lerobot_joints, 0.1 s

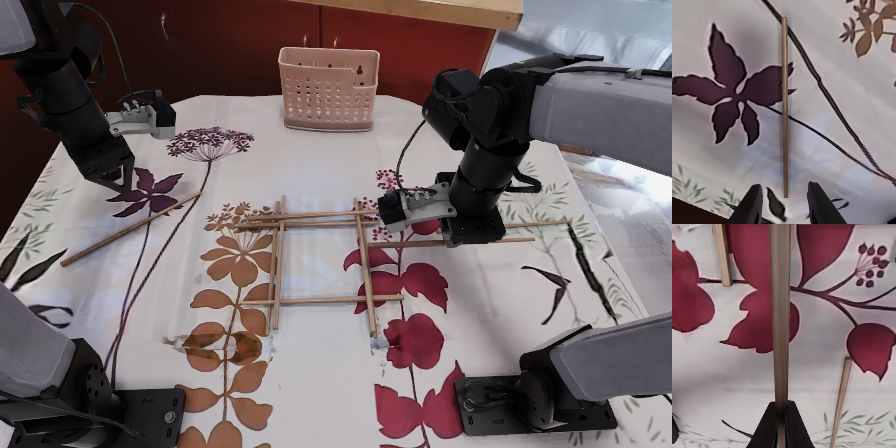R joints 22 80 58 -68 1 -68, 206 -192 97, 0 -1 -100, 100 0 0, 6. L joints 4 100 82 -71 1 57, 318 305 113, 0 0 -100, -80 -60 0, 32. Camera -80 -2 545, 58 -4 -82, -4 -100 2
{"right_j1.pos": 22.3, "right_j2.pos": 79.6, "right_j3.pos": 57.9, "right_j4.pos": -67.7, "right_j5.pos": 1.2, "right_j6.pos": -67.6, "right_grip.pos": 7, "left_j1.pos": 4.0, "left_j2.pos": 100.0, "left_j3.pos": 82.0, "left_j4.pos": -71.2, "left_j5.pos": 0.5, "left_j6.pos": 57.0, "left_grip.pos": 35}

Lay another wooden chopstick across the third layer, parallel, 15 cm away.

{"right_j1.pos": 23.9, "right_j2.pos": 79.8, "right_j3.pos": 58.1, "right_j4.pos": -67.7, "right_j5.pos": 1.2, "right_j6.pos": -66.0, "right_grip.pos": 0, "left_j1.pos": 4.6, "left_j2.pos": 99.9, "left_j3.pos": 80.7, "left_j4.pos": -70.0, "left_j5.pos": 0.5, "left_j6.pos": 57.8, "left_grip.pos": 36}
